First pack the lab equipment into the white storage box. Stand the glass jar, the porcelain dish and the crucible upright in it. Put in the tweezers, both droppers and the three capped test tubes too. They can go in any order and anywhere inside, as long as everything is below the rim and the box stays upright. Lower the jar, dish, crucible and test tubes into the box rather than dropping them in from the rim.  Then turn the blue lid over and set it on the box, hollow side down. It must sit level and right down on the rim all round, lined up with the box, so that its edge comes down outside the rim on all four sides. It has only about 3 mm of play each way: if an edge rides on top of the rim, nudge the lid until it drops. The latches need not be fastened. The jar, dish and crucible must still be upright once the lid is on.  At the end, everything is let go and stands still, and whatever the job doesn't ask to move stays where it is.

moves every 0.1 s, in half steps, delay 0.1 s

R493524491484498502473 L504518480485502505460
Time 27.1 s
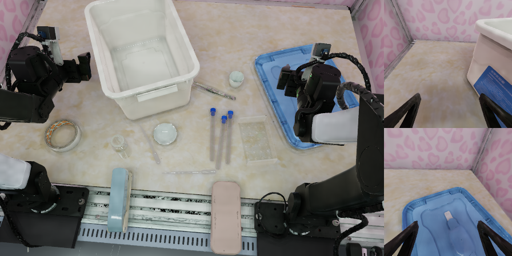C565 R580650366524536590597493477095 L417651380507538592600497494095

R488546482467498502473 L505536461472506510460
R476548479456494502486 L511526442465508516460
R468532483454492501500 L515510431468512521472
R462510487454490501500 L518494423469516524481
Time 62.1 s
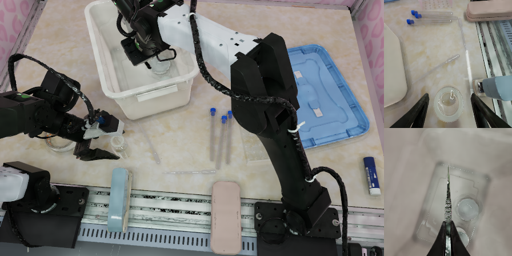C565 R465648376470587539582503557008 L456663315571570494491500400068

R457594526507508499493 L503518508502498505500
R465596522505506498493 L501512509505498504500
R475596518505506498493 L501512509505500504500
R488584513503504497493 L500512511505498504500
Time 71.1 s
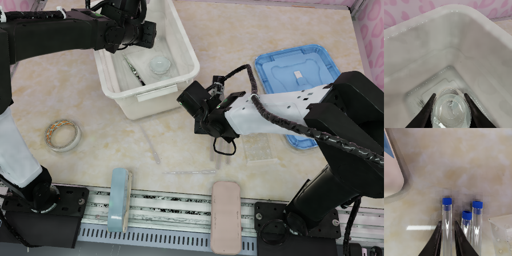C565 R517672337505588548600499492021 L470648397520570568596499472044

R494510498498496504500 L512568546505484498490
R494508498498496504500 L511570532503490499490
R494508500498496504500 L507562520501494503490
R494508500498496506500 L504556510498498504490
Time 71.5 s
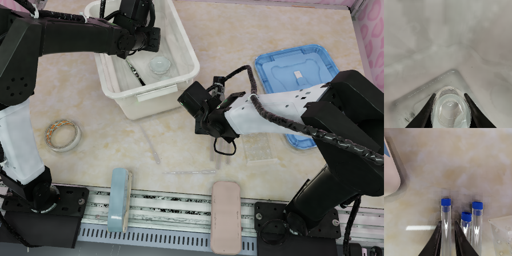C565 R518673337505588548600499492021 L470659402516570570598499479044

R493508501498496506500 L501546503
R494508500498496504500 L499542497496498505490
R494506500 L498538495496498505490
R494506500 L497540492493498506490
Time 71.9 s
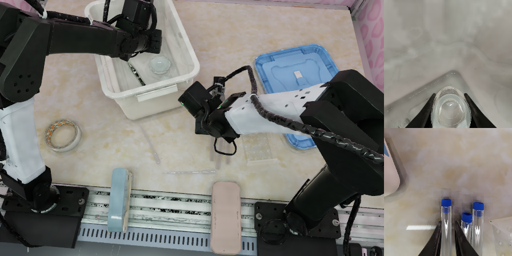C565 R517673338504588548600500492021 L471661403516569571598499479044

R494506500498496504479 L497542492493500506490
R496504498497496501479 L497542492493500506490
R496502498497498501487 L499542493493500506490
R499502497497498501487 L497544492493500506490
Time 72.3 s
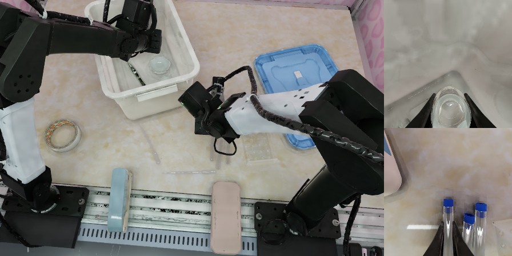C565 R517673338503588548600500494014 L471661403516569571598499480044

R497496501501500503487 L497540492493500506490
R497488503503500503490 L499524493
R497458503 L500510496497500503527
R498428504 L500510496497500503527
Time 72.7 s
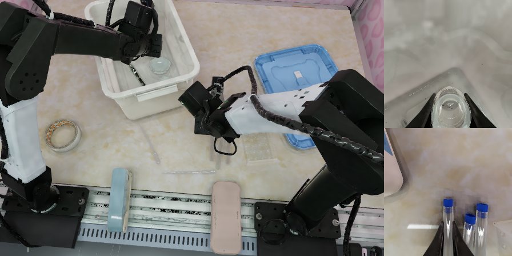C565 R517673338502588547600501494014 L470665403514570570598500480046

R498418506 L500510496497500503524
R501400509503498503490 L501500498500500500500
R513398505497496501490 L500488500
R522408498493494497490 L500480500503500499500
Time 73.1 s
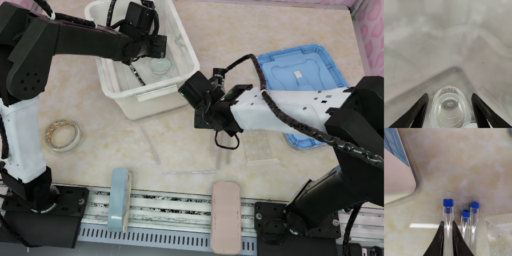C565 R517662338500588547600502495014 L470666403514571569598500480070

R521404506489490495490 L496448488
R519402512485484494490 L493418474
R511394531488482497490 L484386450496502500500
R502386542492480503490 L474360431490502503500
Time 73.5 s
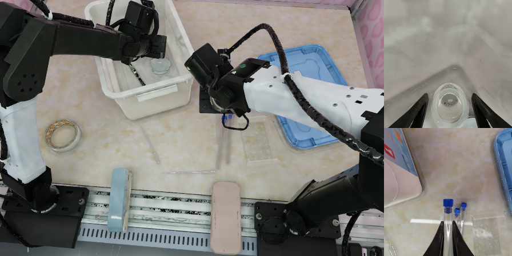C565 R519651342499590544600502498014 L470663401514571569598501480070

R495388550495480507490 L454364412480502507500
R489394554495480507490 L438386397469502513500
R478406554497480507490 L432394401469502513500
R472412553499480508490 L430394407472504510500
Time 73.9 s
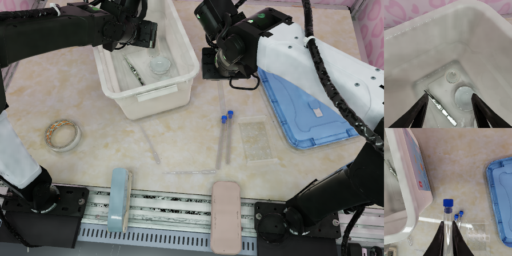C565 R517631355491589544600507506014 L464641389511577563598503478070

R461426542501480509490 L433402416476504505500
R454438538501482509490 L432408429481502503500
R462456524500486506490 L444430442487502501500
R455462525501486507490 L444440442487504501500
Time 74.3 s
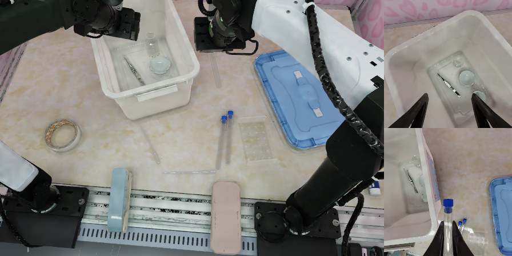C565 R510622363483588544598512514014 L456628381510581558598503479070

R446462526501486509490 L440440441487504499500
R455464521503488508490 L452446453490504498500
R450468523503488508490 L449444451493504497500
R444472520503486508490 L446448446490504498500
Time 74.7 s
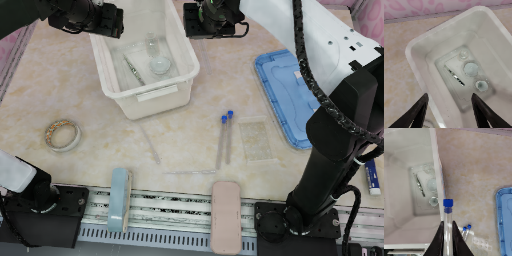C565 R505620368479588542597514518014 L449622376509584554598503479070

R425472530504484510490 L434452439487502499500
R418476531505482513490 L429450436487502499500
R416480531507482514490 L430454433486502497500
R414482530509482515490 L431460431486502498500
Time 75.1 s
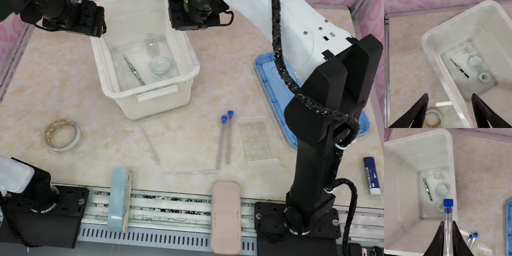C565 R496619374473587542595517525014 L440619371508586550598502481070

R416490526510484513490 L432464427486504498500
R415498524510484513490 L435466426486504498500
R430514517505486509490 L437468427486504498500
R447526513502488505490 L439468428486504498500
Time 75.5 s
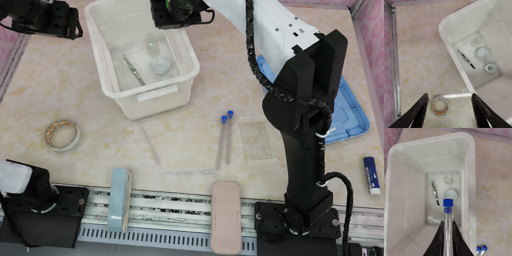C565 R484624378467586539592520532014 L427615363506590544599501484070

R466510510505492504490 L440472426486504498500
R475490507506496507490 L441474426486504498500
R479474504508496507490 L463478437488506497500
R481474503508496507490 L471478443491506496500
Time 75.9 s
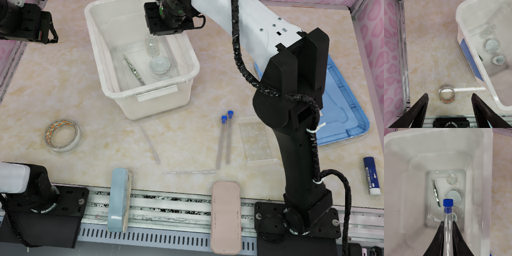C565 R482628379468587537592520533014 L416613356504592538599501487070

R481474503508496507490 L474480448491506496500
R481474503508498507490 L469478449493502497500
R484476502507498505490 L479478457495504496500
R487478501507498505490 L486482466497502497500
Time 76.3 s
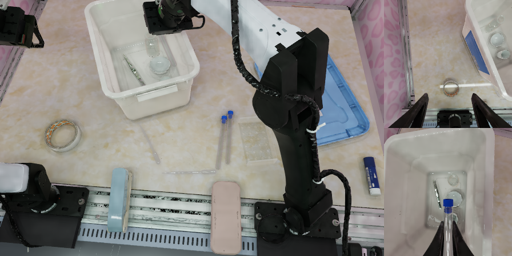C565 R480628379466586538591521535014 L411612352503594534599501487070

R493482501 L489486474497500497500
R499492502 L487488479
R504494500 L486488481499498497500
R504494500 L487490484499496497500
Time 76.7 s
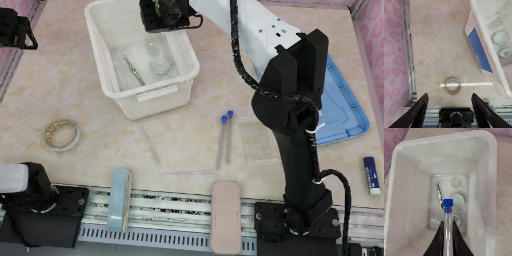C565 R479626379464585539591521536014 L408612352502594534599502489070

R504494500 L488492487
R504496500 L487492488499496497500
R504496500 L492492488
R504496500 L498492488
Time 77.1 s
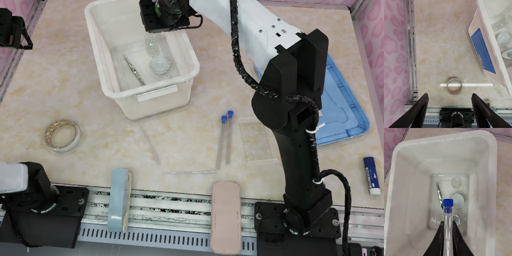C565 R479626379464585539591521536014 L406612351501594534600502491070

R503496499 L500492489
R503496499 L500492489
R503496499 L501492487
R503496499 L503492488
R501496498 L505494489
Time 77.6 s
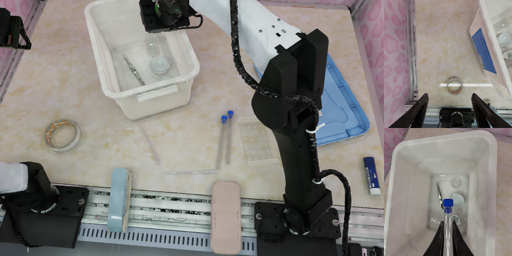C565 R479626379464585540591521536014 L406612351501594534600501492070

R501496498 L504494491
L503496493
L502496496
hold
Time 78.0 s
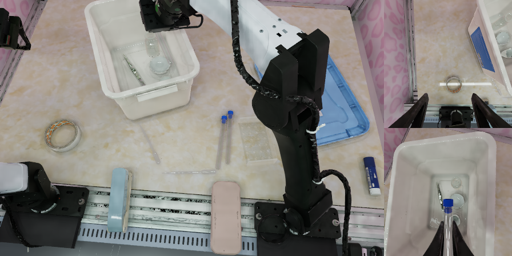C565 R479625379464584540591522536014 L406612350503594533600500491070

hold
hold
R486512503499498502490
R469522507503494503490
R454542507503490503490
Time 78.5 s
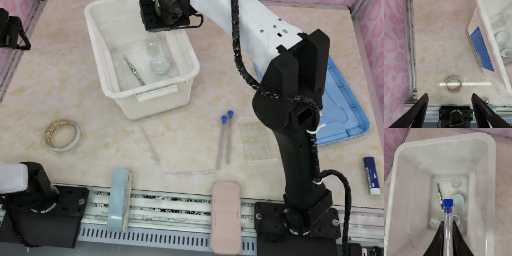C565 R478625379463584540591522536014 L406611350503594533600500491070

R440562504501488503490
R431582500497486501490
R429598499494486500490
R431614500492486499490
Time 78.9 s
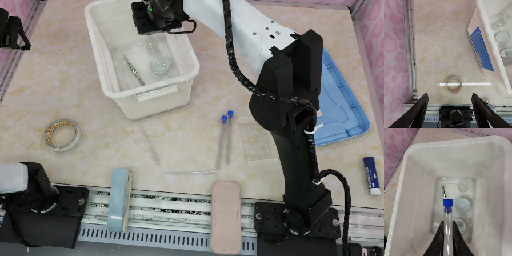C565 R472628379459582541588523541014 L406611350503594533600500491070

R436620498493486497490
R439616497494486498490
R437610496494486500490
R439608497496486500490
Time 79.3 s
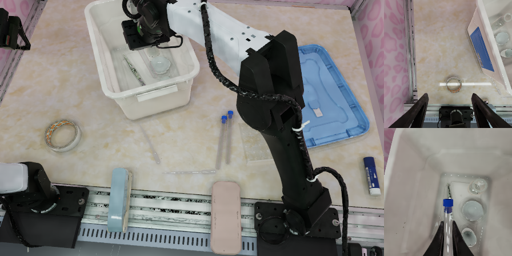C565 R463641378457583536585524547014 L406611350503594533600500491070

R441610497496488500490
R446614495496488500490
R448618494496490500490
R461620490494492498490
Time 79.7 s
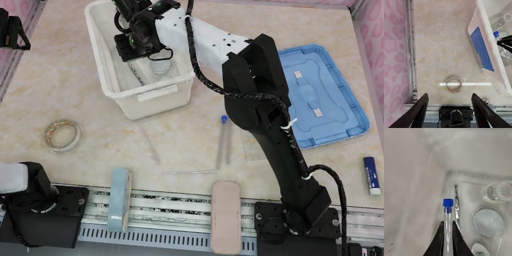C565 R456652377454582533582525551014 L406611350503594533600500491070

R471620491495494496490
R485606490493496495490
R493594491493496495490
R497580492493498495490
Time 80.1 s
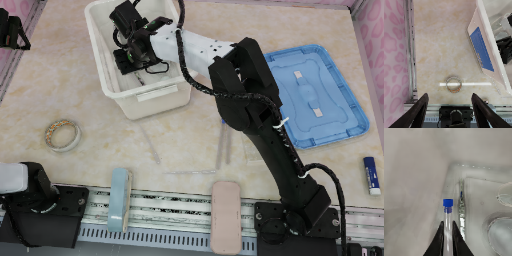C565 R454663376455583532582524553014 L406611350503594533600500491070

R497572490491498494490
R497566490491498494514
R499562491491498494513
R499558491491498494511
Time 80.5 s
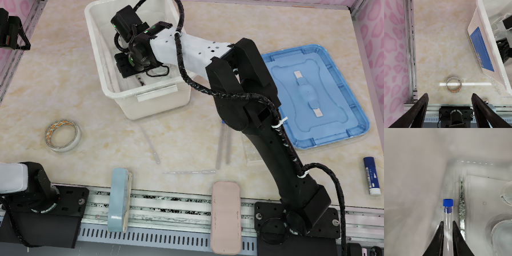C565 R454664376455583531581525553026 L406611350503594533600500491070

R499558491491498494500
R499558491491498494500
R499558491491498494500
R499536493495498496500
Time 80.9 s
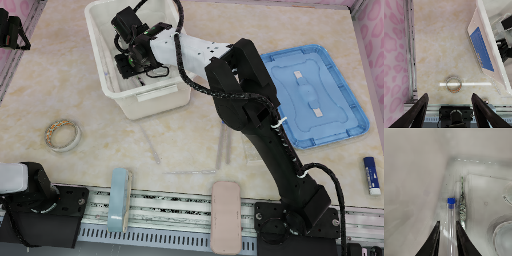C565 R454668376455584530581525553026 L406611350503594533600500491070

R496500498500500500500
R512444498504504502500
R530408495503508499500
R551374475500514496500
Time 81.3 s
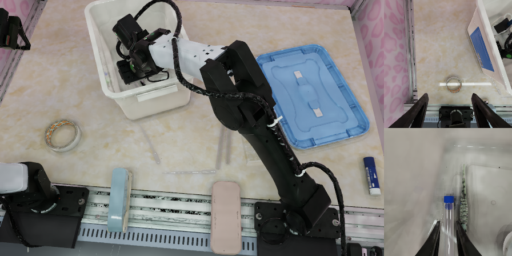C565 R455671374457586527582524552026 L406611350503594533600500491070

R568340461499518493500
R556364469500516494500
R566374460499522491500
R581394444495526485500
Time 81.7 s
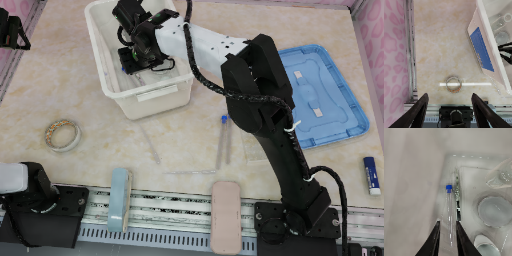C565 R461651371459586530584523549026 L406611350503594533600500491070

R593394430494530483500
R594376428499532487500
R591368431504532491500
R592378434503532493500
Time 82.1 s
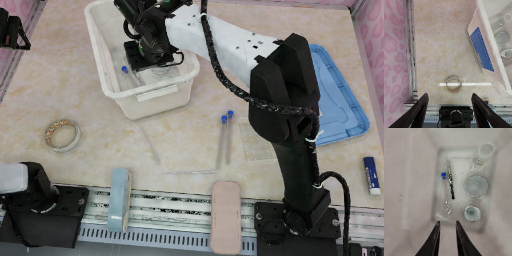C565 R472637361467589532590519538026 L406611350503594533600500491070

R592398434504532491500
R593414432502532490500
R591426431502532490500
R588432432503532493500
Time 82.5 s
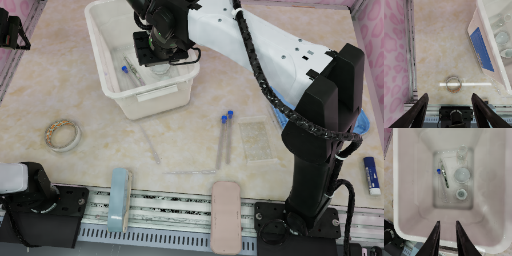C565 R481624353472589536594518529026 L406611350503594533600500491070

R587446436503534493500
R587458436503534493500
R582476436503532493500
R580488437501532492500
